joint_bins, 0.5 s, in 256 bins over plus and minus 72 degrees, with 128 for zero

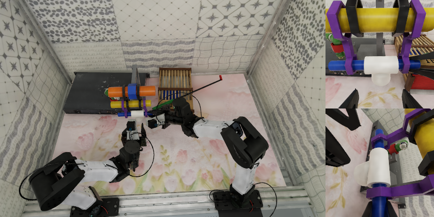R joints 36 104 57 27 -25 -68, 370 51 147, 43 84 -32, 60 0 80, 19. L joints -52 82 20 51 -49 -9, 306 120 150, 99 -4 -15, -4 -100 1, 56. Camera -138 5 928, 57 -1 -82, -5 -100 -2

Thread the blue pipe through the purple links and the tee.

128 128 128 128 128 128 0 124 123 126 125 125 127 156
